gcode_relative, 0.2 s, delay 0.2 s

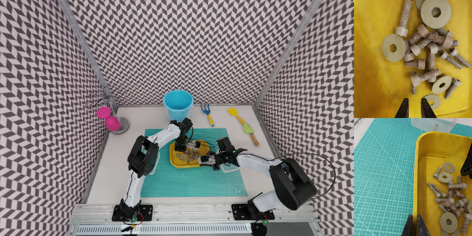R 225 -64 62, -2 79 -62, 98 14 15, 7. L 331 41 42, -3 -13 -99, -99 15 1, 16. Camera -87 66 882, 63 1 -78, -1 -100 -2

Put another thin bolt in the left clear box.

T1 G91 G1 X0.0 Y0.0 Z0.0 A0.0 B0.0 C0.0 S2.6
T2 G91 G1 X-0.1 Y0.7 Z-11.2 A0.0 B0.0 C0.0 S15.6
